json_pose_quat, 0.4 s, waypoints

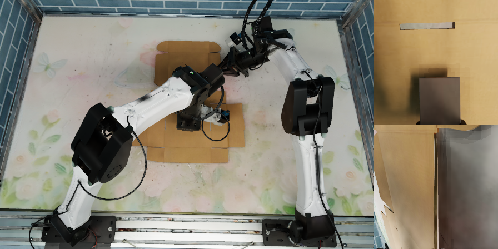R 510 -90 23, -2 80 -60, 0 -60 -80, 2. L 311 7 37, 0 2 -100, -100 0 0, 28. Camera 0 9 839, 36 0 -93, 2 -100 0
{"right": {"position": [0.510, -0.090, 0.023], "rotation": [0.447, -0.894, -0.004, 0.008], "gripper": 0.002}, "left": {"position": [0.311, 0.007, 0.037], "rotation": [0.011, -0.708, 0.707, 0.007], "gripper": 0.028}}

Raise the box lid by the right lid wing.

{"right": {"gripper": 0.000}, "left": {"position": [0.313, -0.004, 0.023], "rotation": [0.010, -0.710, 0.704, 0.011], "gripper": 0.043}}
